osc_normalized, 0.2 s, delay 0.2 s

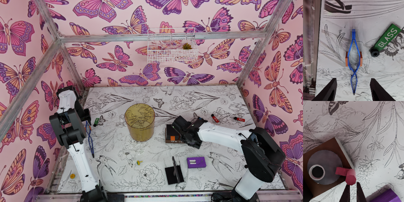R 280 -143 66, 34 -22 -91, -52 -85 1, 9. L 392 460 64, -16 -6 -99, 36 -93 0, 53. Camera -117 66 887, 64 0 -77, -2 -100 -2

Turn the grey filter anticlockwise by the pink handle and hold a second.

[0.063, -0.031, -0.006, -0.006, -0.003, 0.158, 0.78, 0.000, 0.000, 0.000, 0.000, 0.000, 0.000, -0.17]
